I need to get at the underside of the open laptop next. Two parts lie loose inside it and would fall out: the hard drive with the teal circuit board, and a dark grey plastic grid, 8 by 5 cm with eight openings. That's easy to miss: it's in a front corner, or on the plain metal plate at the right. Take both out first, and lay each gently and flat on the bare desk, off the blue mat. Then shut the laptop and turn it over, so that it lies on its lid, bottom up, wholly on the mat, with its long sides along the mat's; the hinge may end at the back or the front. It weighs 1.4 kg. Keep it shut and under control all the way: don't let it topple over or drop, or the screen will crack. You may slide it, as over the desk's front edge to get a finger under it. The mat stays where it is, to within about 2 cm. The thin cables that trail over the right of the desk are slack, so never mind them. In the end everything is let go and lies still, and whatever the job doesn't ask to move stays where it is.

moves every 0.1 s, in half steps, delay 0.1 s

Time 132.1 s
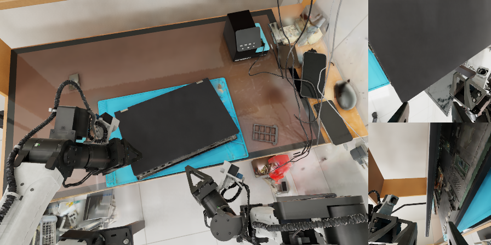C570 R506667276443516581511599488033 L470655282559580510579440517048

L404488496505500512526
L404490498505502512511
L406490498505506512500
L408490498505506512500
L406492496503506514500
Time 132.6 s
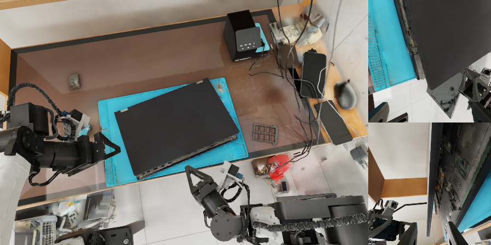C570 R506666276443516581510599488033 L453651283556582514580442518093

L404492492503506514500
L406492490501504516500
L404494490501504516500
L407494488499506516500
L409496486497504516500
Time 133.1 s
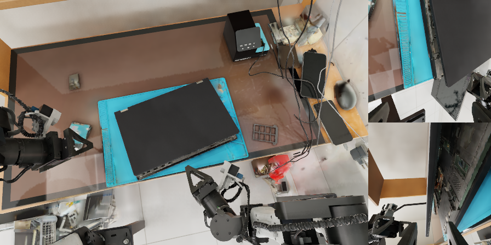C570 R506667276443516581511599488033 L436649286554582518581443517093

L433498482495504514500
L445500479495504512500
L451498479493504512500
L449498483493502512500
L453500483493502512500
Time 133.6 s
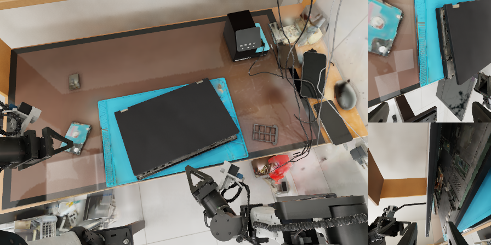C570 R506667276443516581511599488033 L423647287552583519582445514093

L459500479491500509500
L465502478491500509500
L467502478491500509500
L469502480491500509500
L467500480491498509500
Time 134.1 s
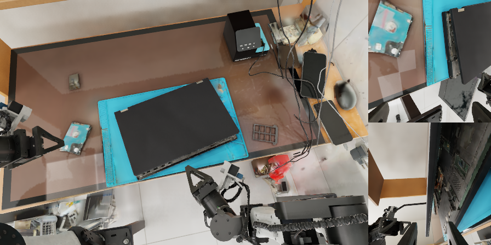C570 R506667276443516581511599488033 L418647288551584519583446514093

L469500480491498509500
L475502478492498507500
L481502479492500507500
L483504479492498507500
L485504479492498507500
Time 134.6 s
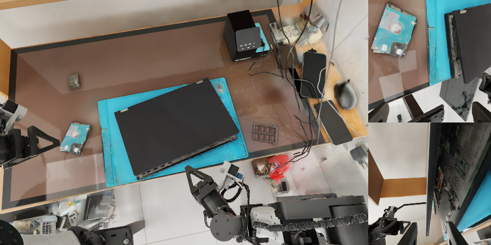C570 R506667276443516581511599488033 L415646288551584520583446513093

L485504479492498507500
L485504479492498507500
L487502481492498507500
L493500488494500506500
L497498492
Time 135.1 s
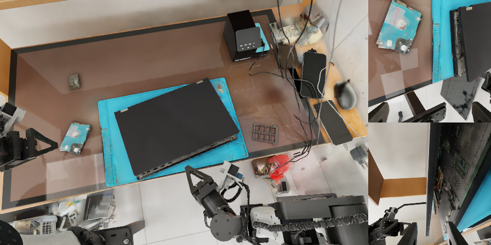C570 R506667276443516581511599488033 L414647286549585518584448515093

L498496498
hold
hold
hold
hold
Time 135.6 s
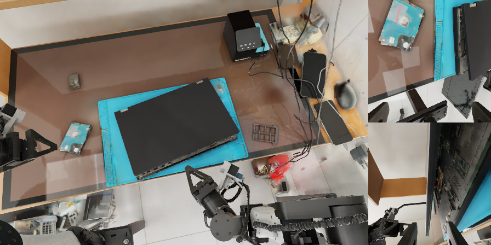C570 R506667276443516581511599488033 L413647285548586516585450516093

hold
R492504526502508502500
R487508551502516502500
R478508563502518502500
R474512566502518500500
R474514559502514498500
R475518555502510496500
R484520539502506494500
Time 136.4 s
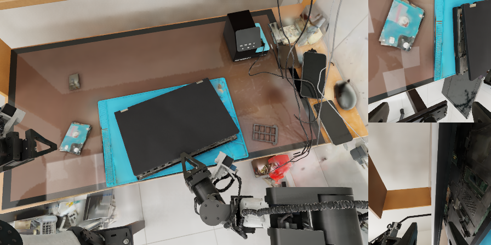C570 R502666286451514586505599487033 L413647285548586516585450516093

R491520523502504492500
R493518510502500492495
R494516508502500494495
R494516508502500494490
R494516508502502494490
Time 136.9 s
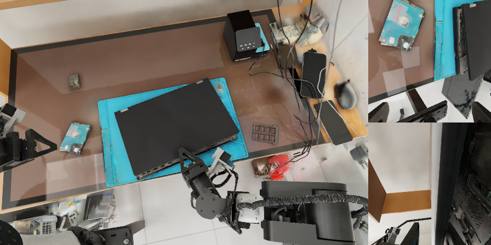C570 R501667289453515587506599487027 L413647285548586516585450516093

R496510508502502496490
R496500506502502500490
R500496504500502502491
R500498502500500502493
R500500502500500500495
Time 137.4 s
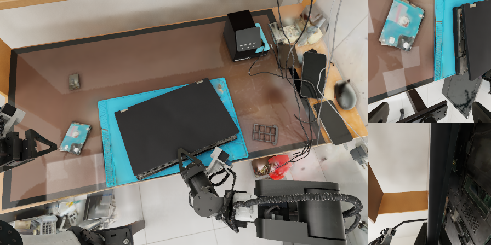C570 R500669290454515587509599488010 L413647285548586516585450516093

R500500502500500500495
R502500502500500500495
R504500494500500498505
R507500486
R511500477
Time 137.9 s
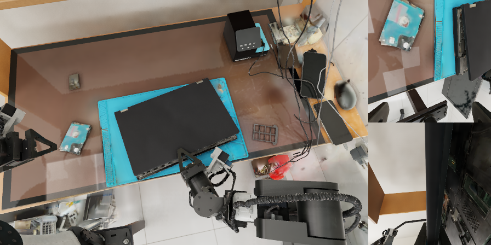C570 R500669290454515587507599487009 L413647285548587516585450515093

R516498471
R520500463
R523500453502500496500
R525500447502498494500
R527498446502496494500
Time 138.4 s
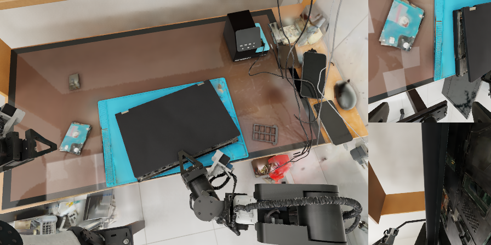C570 R501669287454514588505599487009 L413647285548587516585450515093

R527498446502496494500
R525496445502496494500
R525496445502496494500
R523494445504494494500
R525494445504494494500
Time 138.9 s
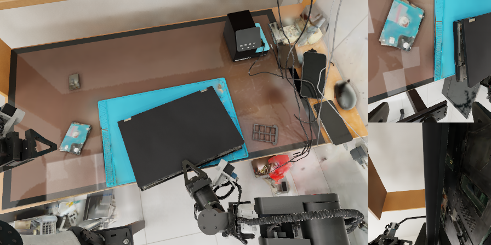C570 R504669280454513588505599487009 L413647285548587516585450515093

R523492447504494494500
R523492447506494496500
R523490447506494496500
R525490447508494497500
R523490449508494499500
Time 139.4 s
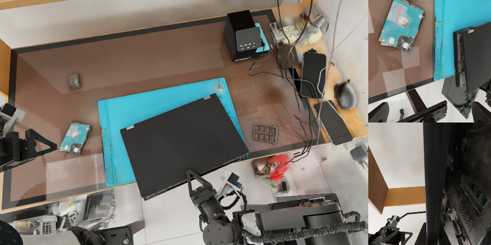C570 R507670273452512587505599489009 L413647285548586516585450515093

R523488451508496499500
R523488455510498499500
R520488465508498499500
R517488477506500498500
R515488485506500498521
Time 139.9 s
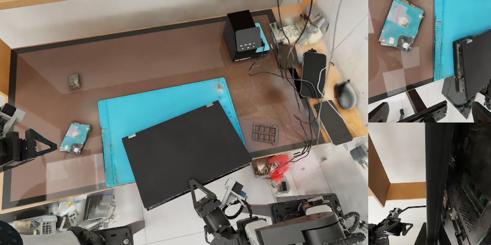C570 R509670267449510586505599491009 L413647285548586516585450515093

R515488487506502498521
R515488491504502500513
R518494501504504498500
R516496503
R510496501
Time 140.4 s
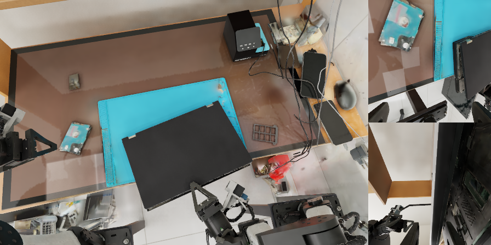C570 R509669265449508585506600494029 L413647285548586516585450515093

R514494475500492500500
R521492455500482502500
R519490459498482502500
R522500473496488504540
R523508485494492506540
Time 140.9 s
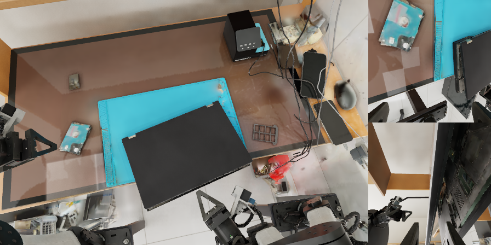C570 R513669259443508581509600496039 L413647285548586516585450515093

R529518488494492504540
R524520494492496503525
R518522499492498503516
R514522503494500502500
R516526505
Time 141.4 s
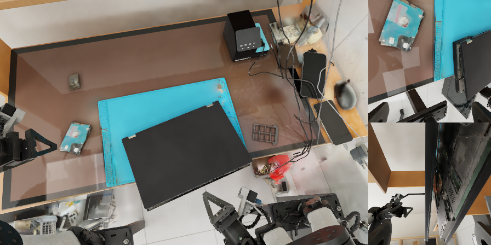C570 R518670257439509579507600494093 L413647285548586516585450515093

R516528505
R516528503496500496500
R514524503
R510520503
R508518502
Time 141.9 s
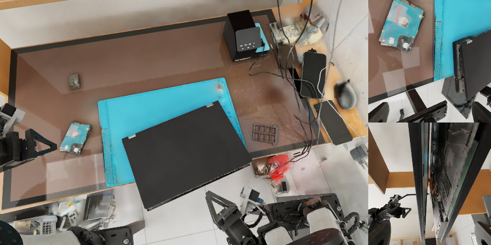C570 R520672258439511579507599492093 L413647285548586516585450515093

R506516502
R508516502
R508516502500500494500
R508516502500500494500
R506516502500500494500
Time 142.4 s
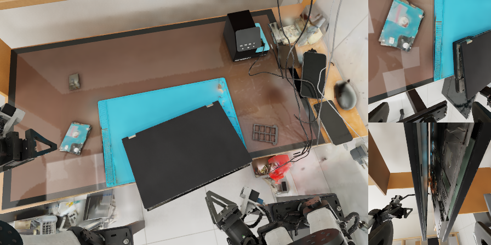C570 R520673258439511579505599490093 L413647285548586516585450515093

R504514502502500494500
R502510502
R500504500
hold
hold
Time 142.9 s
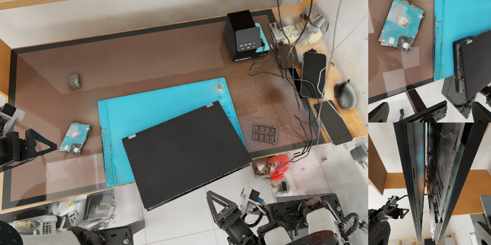C570 R521675258440512579508599491093 L413647285548586516585450515093

hold
R483500509504512502500
R471504518506524504500
R466506532506530502500
R469504546504530500500
R483504555502526496500
R485506555502524496500
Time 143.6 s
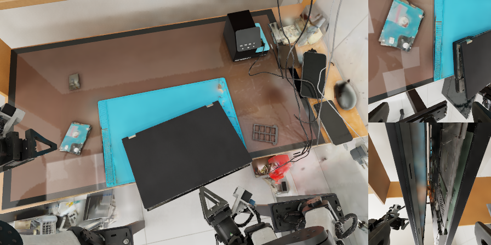C570 R515675262450509586504600492093 L413647285548586516585450515093

R481508553500522496500
R477508551500520498500
R482506535500512496460
R489506517500506496460
R492506503500500496460
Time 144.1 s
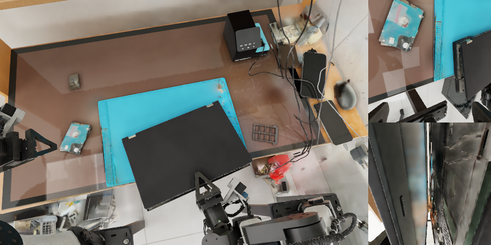C570 R513677271461510592505599491065 L413647285548586516585450515093

R494492506502504504460
R494484506501506508460
R494484506501506508460
R494484506501506508460
R494486506502504506460
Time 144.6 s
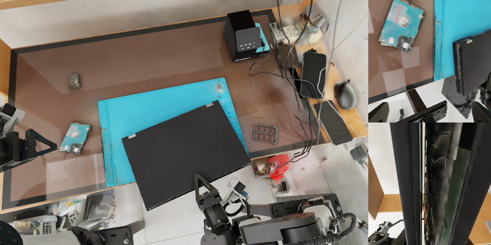C570 R513678271461511591508599491040 L413647285548586516585450515093

R499470516492490499490
R504456528482476493490
R508440539475464486490
R506434536471460482490
R496436530469460478490
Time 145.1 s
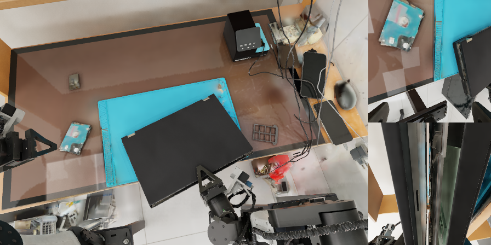C570 R515671278455519587510598483038 L413647285548586516585450515093

R489438521467460476490
R481436517464462474490
R469432514462466470490
R461428512460470467490
R457428509458474467490
